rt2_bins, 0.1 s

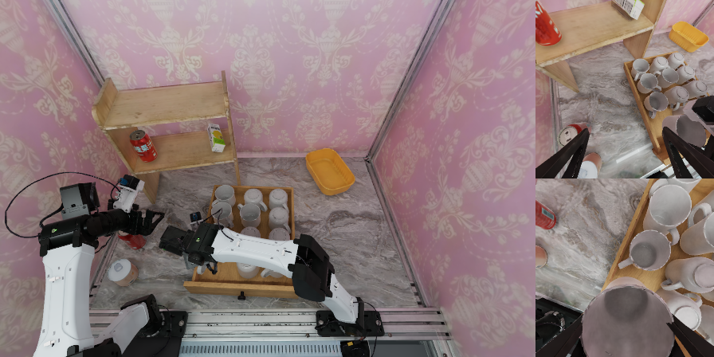R 179 142 156, 38 18 -91, 36 -93 -4, 76. L 248 303 281, 66 -30 -69, -35 -94 7, 95. Camera -125 -55 890, 63 0 -77, 0 -100 -1

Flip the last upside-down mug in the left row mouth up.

0 128 128 127 128 128 128 88 129 129 128 129 128 127 0
